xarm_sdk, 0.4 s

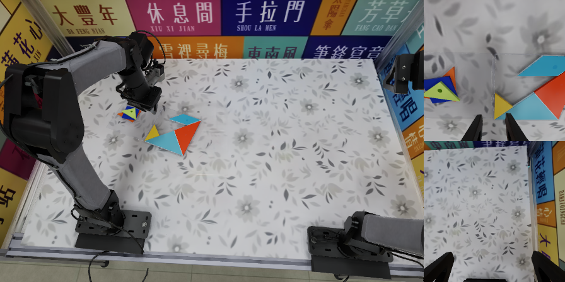R 276 -349 316, 47 1 -88, 1 -100 -1, 92. L 337 263 78, 4 -2 -100, -27 -96 1, 29. Camera -92 1 726, 45 8 -89, 9 -99 -4
right.set_servo_cartesian([275.6, -348.9, 315.7, -179.2, -27.9, 0.0])
right.set_gripper_position(850)
left.set_servo_cartesian([336.8, 263.3, 78.2, 179.5, -2.4, -15.9])
left.set_gripper_position(268)

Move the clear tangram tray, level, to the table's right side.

left.set_servo_cartesian([336.6, 259.3, 42.4, 179.6, 0.6, -17.8])
left.set_gripper_position(261)
